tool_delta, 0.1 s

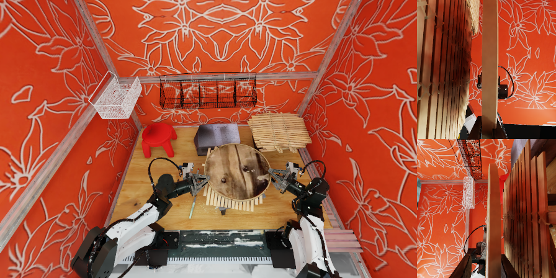R 256 677 382, -77 0 64, 0 100 0, 29. L -26 683 361, 94 2 35, 1 -100 3, 9. Camera 909, -2 75 66, 100 3 0

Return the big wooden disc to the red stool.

R499511498498500504526 L499507500497500503491
